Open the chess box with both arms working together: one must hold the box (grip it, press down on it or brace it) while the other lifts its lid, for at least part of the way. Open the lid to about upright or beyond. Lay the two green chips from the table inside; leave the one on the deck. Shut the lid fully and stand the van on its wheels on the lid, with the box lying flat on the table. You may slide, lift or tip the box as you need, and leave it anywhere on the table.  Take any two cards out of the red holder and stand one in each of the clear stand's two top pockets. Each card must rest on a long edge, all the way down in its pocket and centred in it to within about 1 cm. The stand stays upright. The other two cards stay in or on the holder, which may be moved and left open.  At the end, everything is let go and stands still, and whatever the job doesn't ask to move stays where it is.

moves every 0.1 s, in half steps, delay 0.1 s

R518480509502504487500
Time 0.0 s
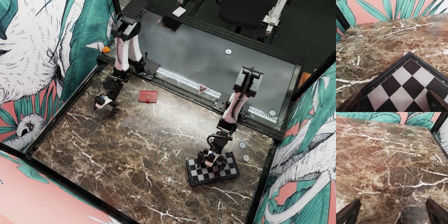C563 R408772385450549429415486551094 L549773312463551423413510549095

R534460518505510475500
R549438524504514464500
R551432527504518460500
R580454557518530436500
R613472581532540415500
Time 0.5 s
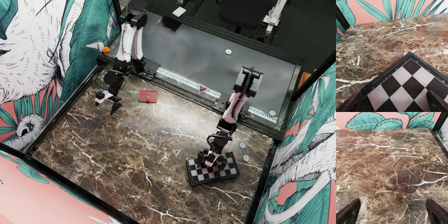C563 R415759385455553429416500554094 L549773312463551423413510549095

R642488601542552401500
R652506621552564393500
R655540640564574394500
R657552648573580398500
R655566642577586405500
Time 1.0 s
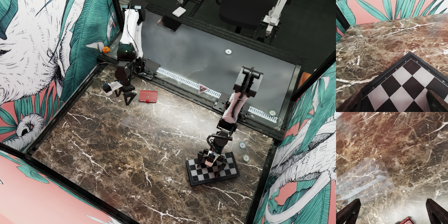C563 R442753396480584449441531575094 L549773312463551423413510549095

R651568635578588413500
R639586626576588426500
R631598611575586436500
R586578586557564458500
R547546554538544478500
